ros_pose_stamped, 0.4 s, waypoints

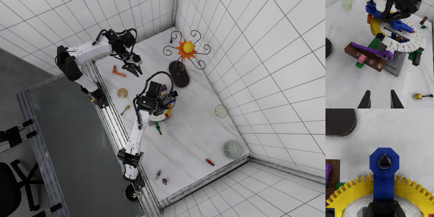R 381 2 180, 44 -3 -90, -5 -100 0, 25. L 323 227 209, 21 -84 -51, -90 -37 24, 25. Camera 297 -149 976, 8 16 -98, 89 -45 0
right_pose: {position: {x: 0.3806, y: 0.0019, z: 0.1799}, orientation: {x: 0.974, y: -0.026, z: 0.224, w: 0.007}}
right_gripper: {position: 0.0246}
left_pose: {position: {x: 0.3229, y: 0.2269, z: 0.2085}, orientation: {x: 0.752, y: -0.434, z: 0.343, w: 0.357}}
left_gripper: {position: 0.0252}

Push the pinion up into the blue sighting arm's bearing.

right_pose: {position: {x: 0.3749, y: 0.0052, z: 0.1776}, orientation: {x: 0.971, y: -0.028, z: 0.236, w: 0.000}}
right_gripper: {position: 0.0000}
left_gripper: {position: 0.0244}
